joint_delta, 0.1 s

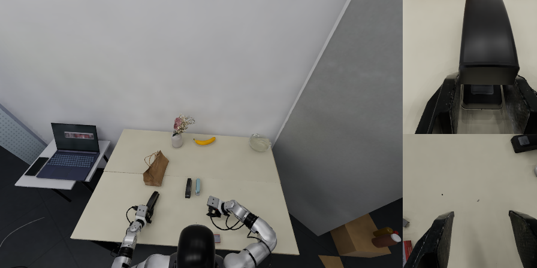R joints -68 -65 63 -13 59 35 36, 277 -50 90, 13 68 -72, 98 -20 -1, 45. L joints 10 56 5 -5 -48 18 -12, 284 288 20, 84 -14 -53, -17 -98 -1, 32. Camera -59 -4 1057, 68 2 -74, 5 -100 2

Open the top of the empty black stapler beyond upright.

R434577529552460540550501 L521519513480501469443468
